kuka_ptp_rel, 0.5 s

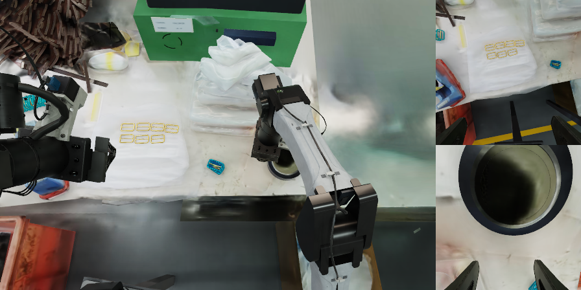R joints 20 135 120 -75 0 114, 428 -71 54, -1 0 -100, -100 6 1, 61. L joints 12 76 99 -85 7 11, 271 267 309, 48 -2 -88, -2 -100 1, 92. Camera 133 12 743, 39 6 -92, 15 -99 0

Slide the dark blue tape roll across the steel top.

R: PTP_REL {A1 -0.47, A2 -0.77, A3 -6.73, A4 6.04, A5 0.01, A6 -0.47}
R: GRIP(60.2)
